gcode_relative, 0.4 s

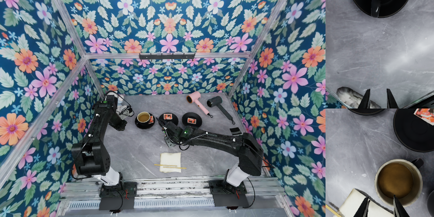R 250 14 119, 41 25 -88, 53 -85 1, 35. L 306 307 169, 12 -11 -99, -60 -80 1, 21. Camera -126 67 876, 64 -2 -77, -2 -100 0

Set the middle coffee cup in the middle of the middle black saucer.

T1 G91 G1 X0.0 Y0.0 Z0.0 A0.0 B0.0 C-0.1 S34.3
T2 G91 G1 X-0.2 Y0.1 Z-0.2 A-0.3 B0.2 C-0.1 S21.9
